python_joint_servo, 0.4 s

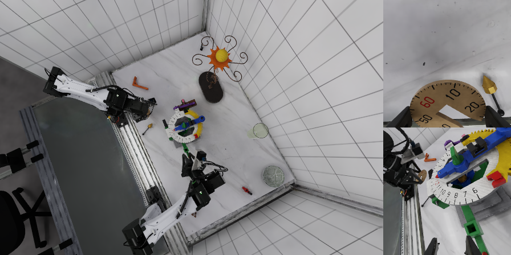R joints 4 86 69 -60 -60 -42, 275 -139 201, 2 88 -48, 80 -30 -51, 30. L joints -40 63 43 -62 -5 -38, 153 199 83, 16 -1 -99, -4 -100 0, 77. Camera 297 -149 976, 8 16 -98, 89 -45 0
right.servo_j([0.075, 1.507, 1.197, -1.053, -1.056, -0.730])
right.gripper.move(0.030)
left.servo_j([-0.690, 1.101, 0.749, -1.083, -0.095, -0.657])
left.gripper.move(0.077)

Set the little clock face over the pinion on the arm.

right.servo_j([0.261, 1.382, 1.097, -0.903, -1.071, -0.335])
right.gripper.move(0.031)
left.servo_j([-0.987, 1.116, 0.870, -1.055, -0.276, -0.813])
left.gripper.move(0.036)
